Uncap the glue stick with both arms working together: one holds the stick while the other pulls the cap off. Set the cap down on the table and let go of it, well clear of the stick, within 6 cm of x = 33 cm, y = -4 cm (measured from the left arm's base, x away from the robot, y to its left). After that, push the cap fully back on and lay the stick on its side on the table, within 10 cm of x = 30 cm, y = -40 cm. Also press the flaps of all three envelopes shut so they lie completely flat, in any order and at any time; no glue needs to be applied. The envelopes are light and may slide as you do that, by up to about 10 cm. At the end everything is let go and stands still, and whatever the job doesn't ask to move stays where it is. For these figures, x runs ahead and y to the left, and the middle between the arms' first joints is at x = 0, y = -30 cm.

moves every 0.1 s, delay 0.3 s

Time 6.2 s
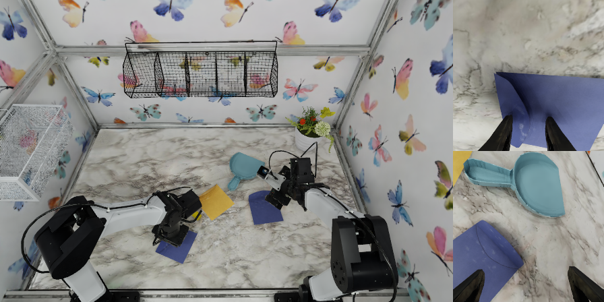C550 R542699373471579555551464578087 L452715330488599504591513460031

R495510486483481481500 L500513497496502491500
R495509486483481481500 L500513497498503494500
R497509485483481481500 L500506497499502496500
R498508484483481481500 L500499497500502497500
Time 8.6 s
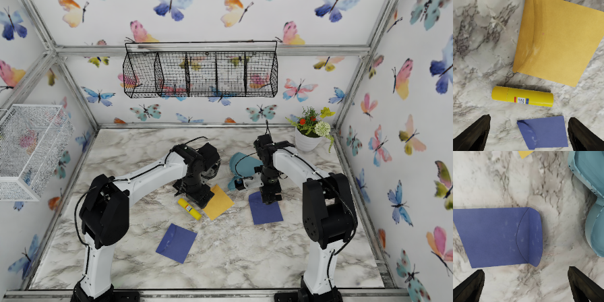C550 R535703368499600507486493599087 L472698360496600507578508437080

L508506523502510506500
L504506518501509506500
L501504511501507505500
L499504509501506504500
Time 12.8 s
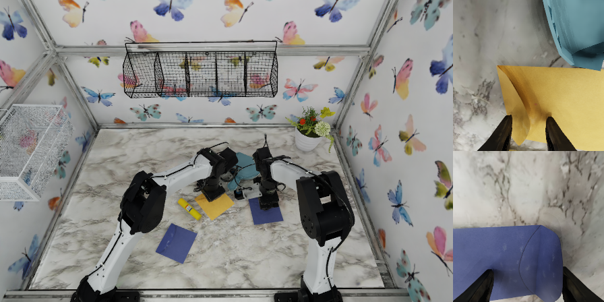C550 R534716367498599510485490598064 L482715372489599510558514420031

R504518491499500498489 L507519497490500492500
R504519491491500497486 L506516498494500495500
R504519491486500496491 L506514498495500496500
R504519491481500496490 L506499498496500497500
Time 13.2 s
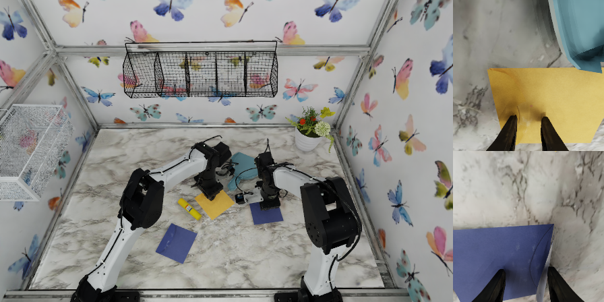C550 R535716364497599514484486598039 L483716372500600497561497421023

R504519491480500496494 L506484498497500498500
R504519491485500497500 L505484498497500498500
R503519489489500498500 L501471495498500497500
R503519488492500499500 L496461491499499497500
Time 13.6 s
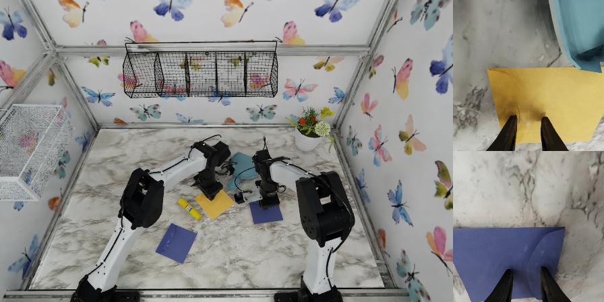C550 R535717363500600502484498599025 L483716372501600496561496421023

R504519488492500499500 L495457491499499496500
R504517489493500500500 L490446490502497492505
R504516489494500500500 L485438489504495488505
R503515489494500500500 L481438488505494486500
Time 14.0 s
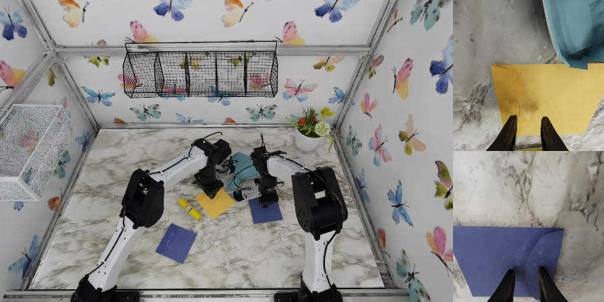C550 R535717364502600496484504599023 L483713372500600494561495421023

R503501490495500500500 L475436487507492480506
R503487490496500500500 L470438483508490476506
R500471489497501500500 L465439479509489473508
R496456489498503501500 L465435481511489471505
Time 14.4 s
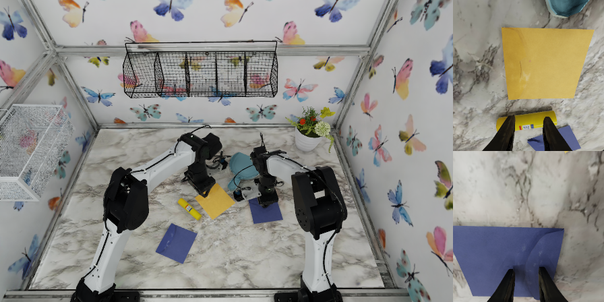C550 R535717364502600496484504599023 L476700368506600495564493423029

R488455490499507501506 L473441486512490472505
R480460488500510501506 L479449487510493474500
R475469484499512501500 L483457486508495476500
R484481484497510500500 L492470490506498482500
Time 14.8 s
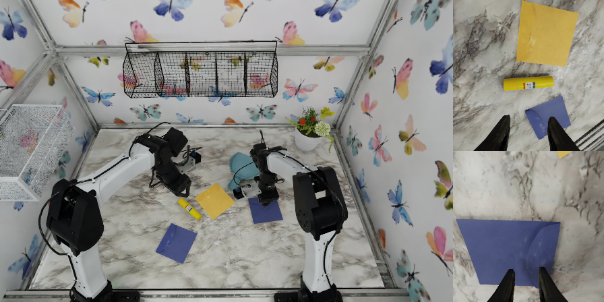C550 R535713363503600494484506599023 L462687360522598501570485431038

R480484486498514500510 L490469488506498482500
R474486488499517500510 L487466486507497481500
R464487488499519500505 L479463482508496479500
R460491487498521500507 L476458481509495479500
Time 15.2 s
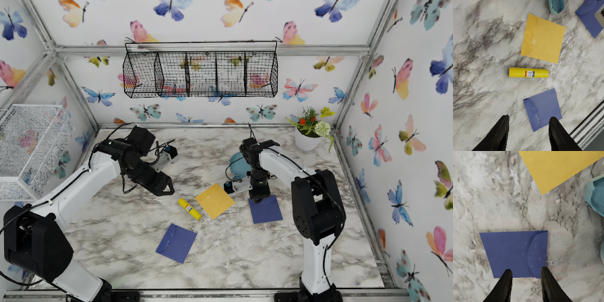C550 R526703362502600496491504600030 L452676356540591511574475437040

R461496487497523500507 L478458480510496478500
R464499487497524499500 L479461478508497478500
R463500488497525499505 L484468478506499481500
R461499489498525499500 L490471479506501483500
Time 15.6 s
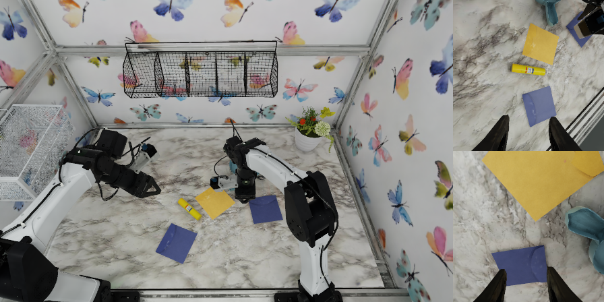C550 R513699361500600499505501600042 L442669352552583521575467443040

R463500490498524499500 L496475481505502485500
R464501489498524499500 L501480484504503488500
R464502489497525499500 L505483488504503491500
R465503490498524499500 L508486490504504493500
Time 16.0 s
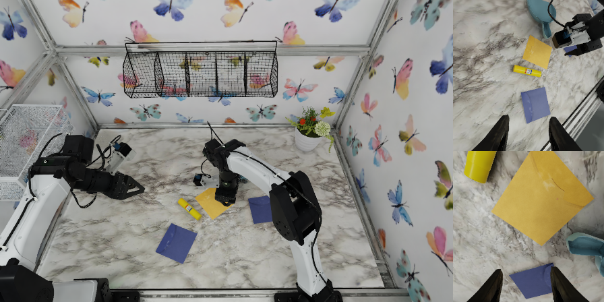C550 R501699360500600499522501598048 L434662349560575528574460446040

R466504491498523498500 L507487492504503494500
R471504490498521498500 L506488493504502495500
R476504492498519498500 L506488493504502495500
R484503493498517498500 L505489494503502496500
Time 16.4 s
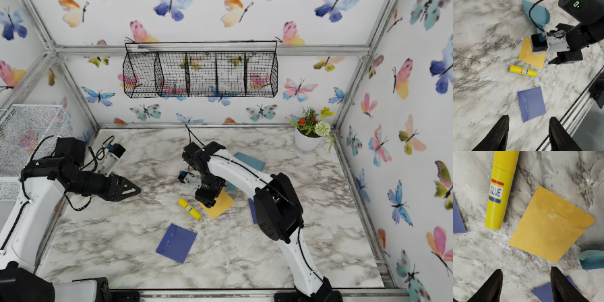C550 R485699358499600500542500591048 L433660347565571528572456446040

R488503495498515497500 L503493497502501497500
R492502495498512497500 L502497499
R494503495498510497500
R496503494498508497500
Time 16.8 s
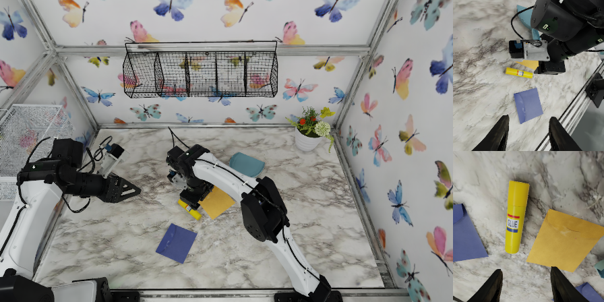C550 R475700357499600500556500583048 L434658345567568529569455443040

R497502496498507498500
R496502497499507498500
R496503497499506498500
R497503497499505498500
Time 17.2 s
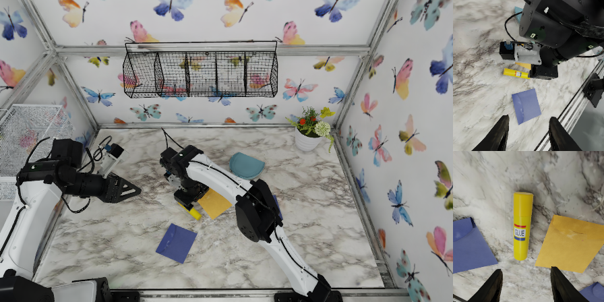C550 R471701356499600500562501578048 L434657345569567529568455443040

R500503497499504497500
R503502497499503497500
R504502498499502498500
R505502499
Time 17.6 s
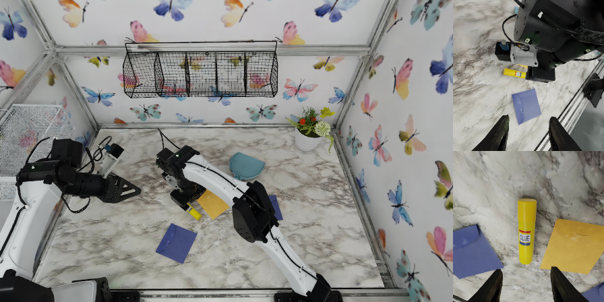C550 R468701356499600500566501575048 L434657345569567529568455443040

R505502499
R504502499
R504502499
R504502499
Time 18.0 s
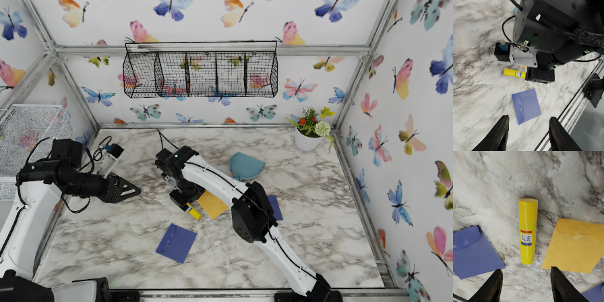C550 R468701356499600500567501575048 L434657345569567529568455443040

R503502500
hold
R500498502
R500497501
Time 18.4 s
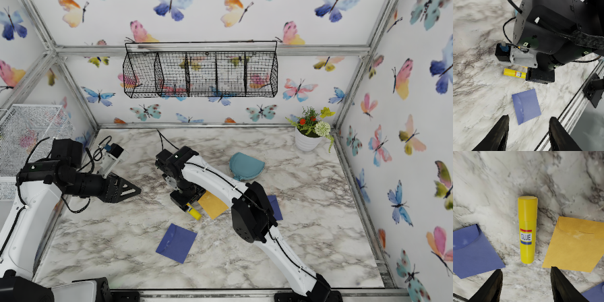C550 R469702355501600499567501574048 L434657345569567529568455443040

R499498501
R499498501
R499498501
R499498501
R499498501
R499498501
R499498501
R500504500
R501509500
R502521499
R501526500
R497523503503500503500
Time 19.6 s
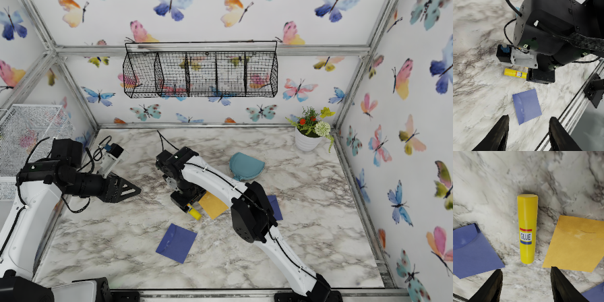C550 R469703355502600498567500574048 L434657345568567529569455443040

R493517506504500505500
R491509507504500506500
R493506506504500505500
R495500505503500504500
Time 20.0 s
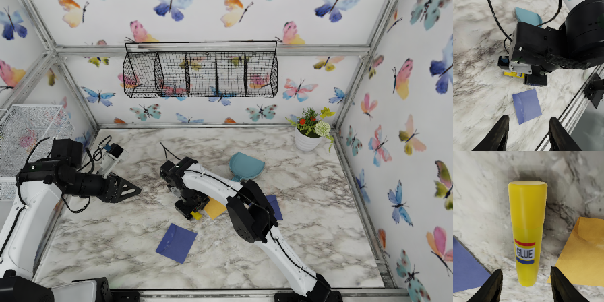C550 R472714352506600495567500574048 L434657345568567529569455443040

R496497504503499503500
R497497503502499502500
R497497503502500502500
R497497502
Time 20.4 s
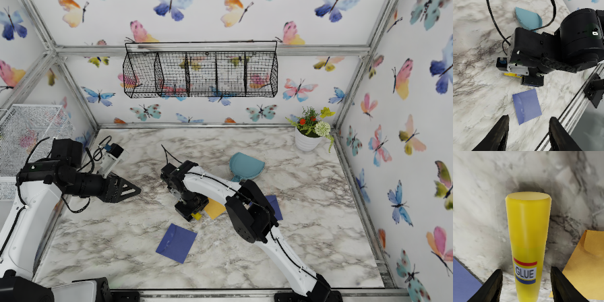C550 R471717353504600496567500574049 L434657345568567529569455443040

R498497501
R499497501
R500497501
R500497501
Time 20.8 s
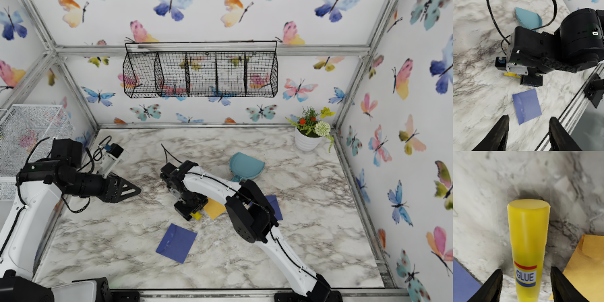C550 R470717354502600498567500574049 L434657345568567529569455443040

R500497500500499501491
R500497500500499501491
R500497500500500501495
R500498500
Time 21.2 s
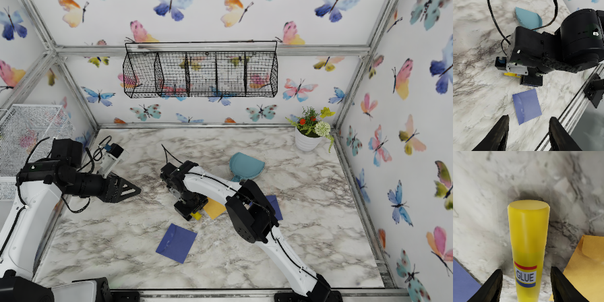C550 R470717354502600498567500574047 L434657345568567529569455443040

hold
hold
R500501500500500499460
R500501500500500499460
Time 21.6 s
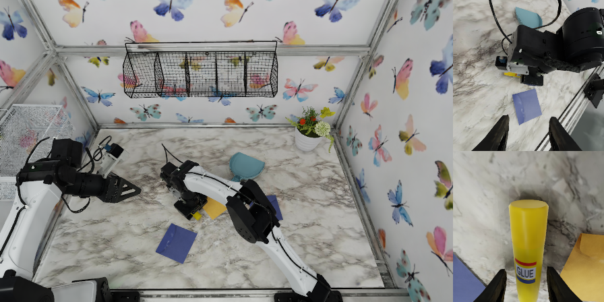C550 R470716354501600499567500574040 L434657345568567529569455443040

R500500500500500500476
R500500500500500500476
R500501500500500500476
R500496500
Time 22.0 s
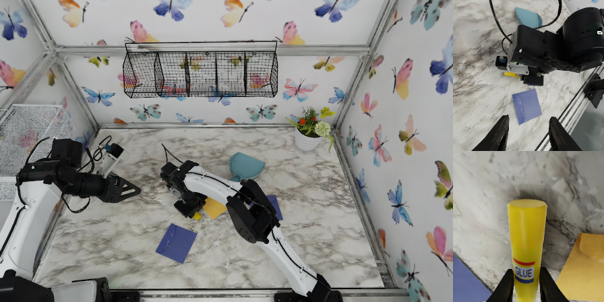C550 R470716354501600499567500574024 L434657345568567529569455443040

R500491500
R500478500
R500465500
R500459500502499503490
R504460498503498505490
R508467496505495510490
R509474497508494514490
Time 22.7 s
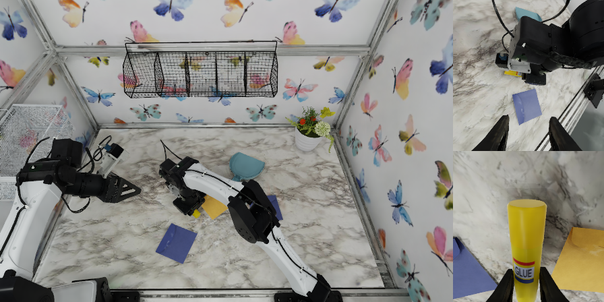C550 R469711355500600499567500574024 L434657345568567529569455443040

R506482500511492519490
R498486506513491524490
R491486509515490528490
R488485511516490530490
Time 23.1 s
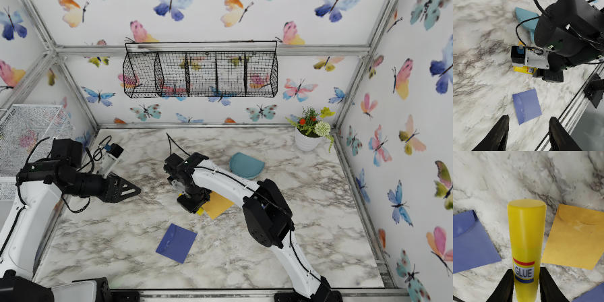C550 R474701351494600503564501577024 L434657345568567529569455443040

R486482511518490530490 L508501501
R485480511518489531490 L516501503
R484479511517489529490 L529503505
R484478511516490528490 L538504507
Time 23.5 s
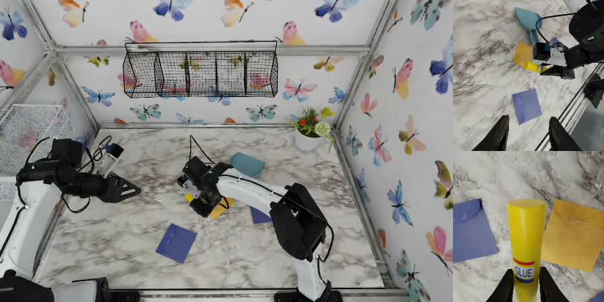C550 R480699350474596513558505581024 L434657345568567529569455443040

R484479511515491525490 L537505509
R486479509514491524490 L537505513500496500500
R487478508514490524490 L535505516501494500500
R488478507514491523490 L534505516501495500500
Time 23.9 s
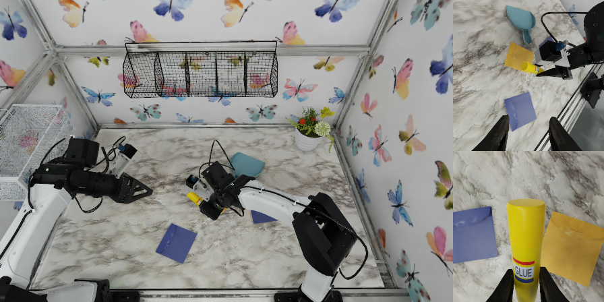C550 R481697350453585522551506586024 L444658344569567526566455440040

R489477506514491522490 L528510518501494500500
R488477505513491520490 L522514519500494501500
R489477505512492519490 L517516517500495501500
R489479505511493517490 L514514515500496501500
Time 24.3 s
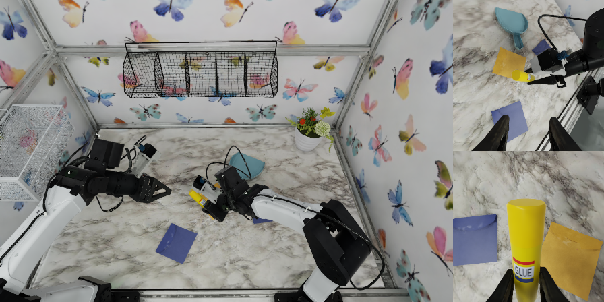C550 R482695350438574526545506589024 L456658345570567526566455440040

R490481503510494515490 L511511513501497500500
R490483503508495512490 L508509511
R491483503507495511490 L507509510
R493483503507495511490 L508510509
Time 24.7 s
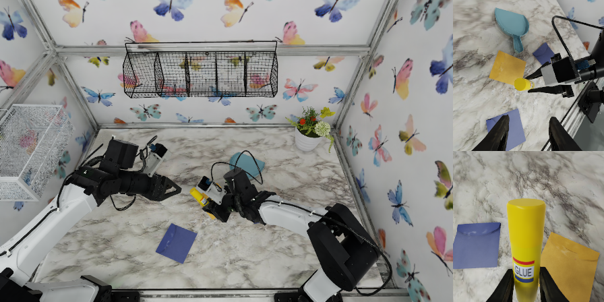C550 R482693351428564528540505591024 L462661348569567528568455442040

R495485502507495511490 L508512508
R495486501507495511490 L508513508
R494486501507495510490 L507512507
R493486502506496508490 L505509507
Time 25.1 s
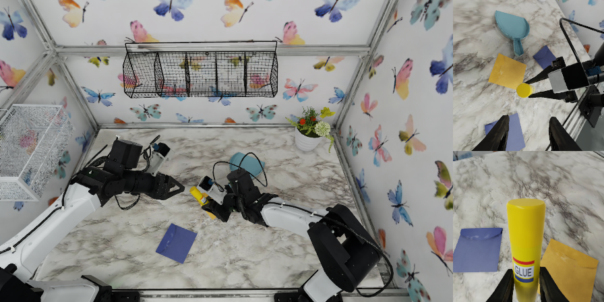C550 R481691351424558528538504593024 L464663350569567529568455443040

R493486502506497507490 L504507505
R494487502505497506490 L502506505
R494489502504497506490 L502507505
R495491501503498505490 L502507504
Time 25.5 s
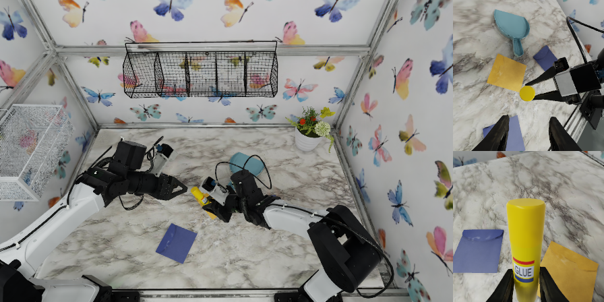C550 R482690351421554528536504593024 L465664350569567529568454443040

R497494501502499503490 L502507504
R499498500 L502506503
L501504502
hold
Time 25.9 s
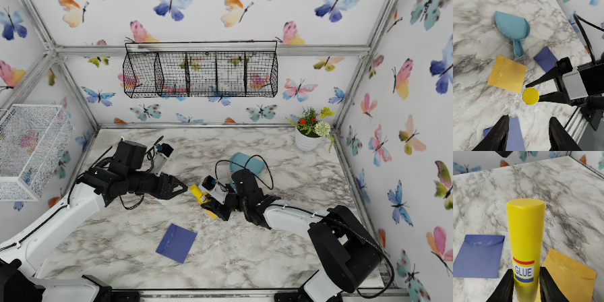C550 R480688351418550528534502594024 L465664351569566530568455443040

hold
hold
hold
L502501500
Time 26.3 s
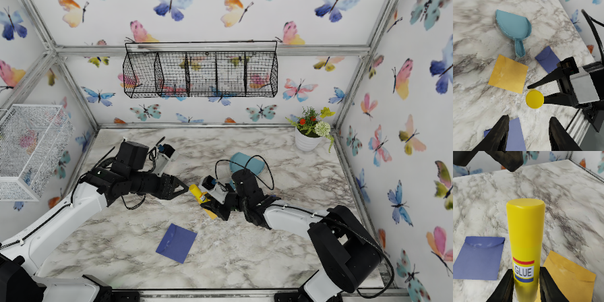C550 R480687351417549529533501594024 L466666352568567530569455443040

L504503501
L510508503
L514512505
L518515506
L520514508501499500500
L517510509
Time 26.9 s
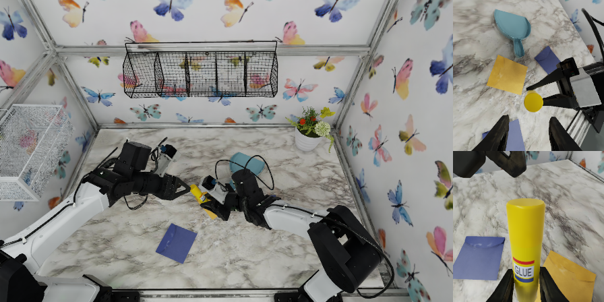C550 R480687351417549529533501594024 L468667352568567529569455443040

L513506509503498500500
L507502508503498499500
L503499505
L501499504
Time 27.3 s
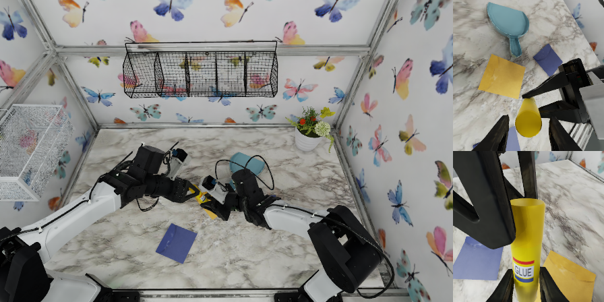C550 R480687351417548529533501594024 L474673353568568528569455443040

L500499502
hold
hold
hold
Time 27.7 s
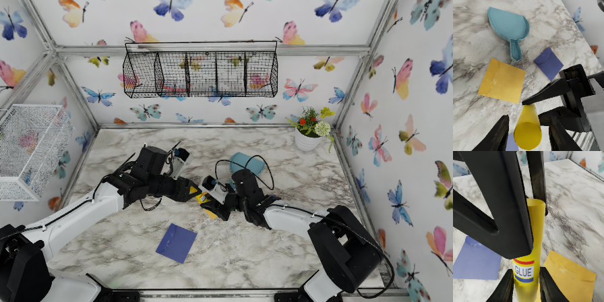C550 R480687351417549528533502594024 L475673354568567530569456442040

hold
hold
L500500500500500500496
hold
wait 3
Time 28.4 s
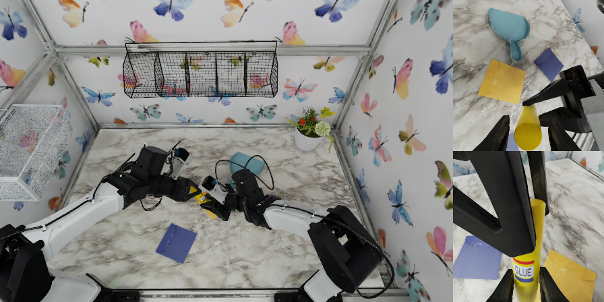C550 R480687351418549528533502594024 L475673354568567531569456443039

hold
L500500500500500500464
L500500500500500500464
L500500500500500500476
L500500500500500500476
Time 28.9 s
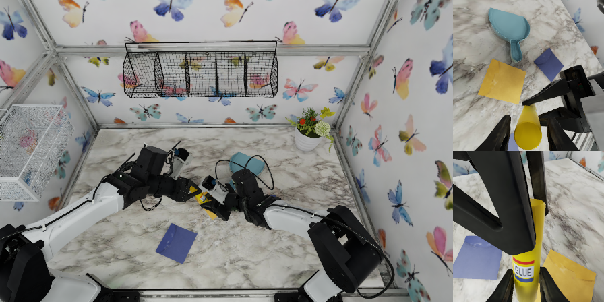C550 R480687351418549529534502594024 L475673354568567531569456443031

L500500500500500500476
R500502500 L500498501
R501504500500500499490 L500497501
R503509499498501498490 L499493503502499499490
R505515499497502496490 L499489505503499499490
R507521498496502495490 L499484508505498498490
R510527498494503493490 L499479510506498497490
R512533497493504492490 L499475511508497497490
R513537496491504491490 L499472512509497496490
R514539496491504490490 L499470513509497496490
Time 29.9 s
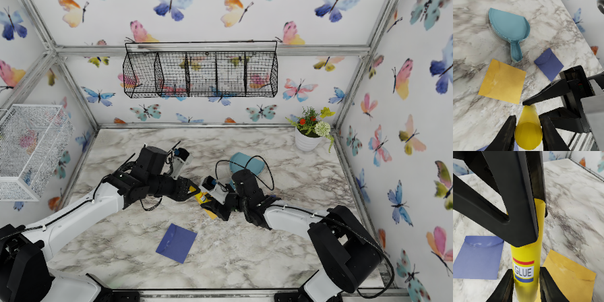C550 R480687351418549529534501594024 L475673354568567531569456443025

R514540496490504489490 L498467513509498495490
R515541496490504489490 L497464514509498495490
R515543495489504489490 L496461515510498495490
R516544495489504488490 L495459515510497495490
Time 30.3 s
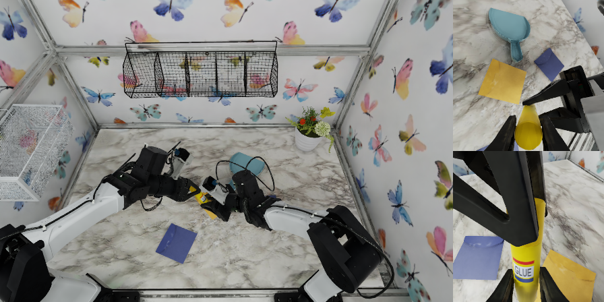C550 R480688351417548529534501594024 L475673354567567531570457443025

R516544494489504488490 L494458515510497495490
R517545494488504488490 L493456515509497495490
R517546493488504487490 L493457515509497494490
R517547493487504487490 L494459514509497494490
